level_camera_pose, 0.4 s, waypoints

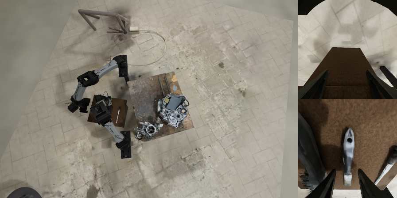R -366 1489 278, -1 100 -1, 99 0 -14, 52. L -577 1540 322, 5 100 0, 15 -1 99, 91. Camera 1798, 0 97 25, 100 0 0
R408872319499600499599500486052 L356885331505600500515499599091

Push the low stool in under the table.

R409873319501600499599499486052 L356885331505600501514499599091
